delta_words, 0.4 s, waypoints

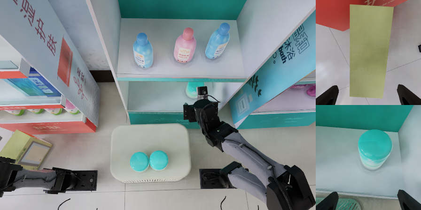R 190 849 314, -6 67 74, 100 -2 10, 91. L -606 873 83, 8 97 21, 93 0 -36, 91. Camera 955, 3 94 34, 100 -3 0

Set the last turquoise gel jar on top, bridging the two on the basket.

R right 2 up 12 away 28 tipaway 4 cw 2 tipleft 1 open 1 L right 3 down 2 away 4 tipaway 8 cw 1 tipright 3 open 1
